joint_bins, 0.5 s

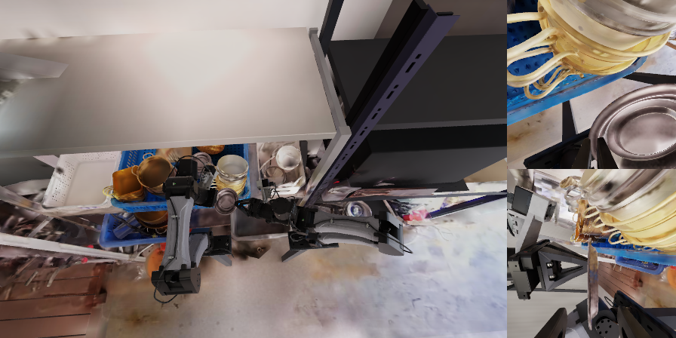R joints 70 47 21 13 4 75, 113 72 212, 39 89 -23, 16 -31 -94, 46. L joints 0 53 60 -85 20 15, 143 176 196, 16 -32 -93, -31 -91 26, 7. Camera -148 40 1003, 46 -3 -89, -6 -100 0

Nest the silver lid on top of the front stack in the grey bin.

128 128 128 128 128 128 67 128 128 128 128 128 128 0
